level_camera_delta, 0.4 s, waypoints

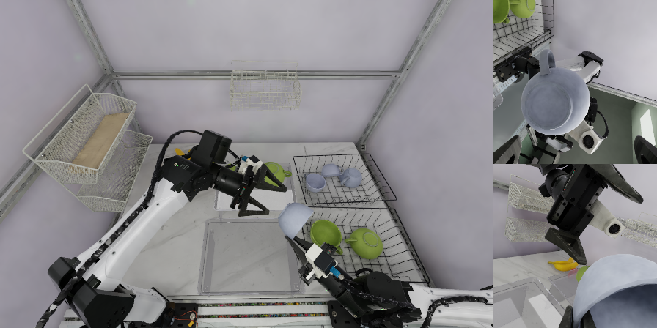R 109 497 188, -71 -11 70, 70 -29 66, 7. L 66 436 255, 92 29 -26, 33 -94 10, 91. Camera 796, 1 76 64, 100 -1 0

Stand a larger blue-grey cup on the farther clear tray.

R509474499503500512493 L500501500500500500501
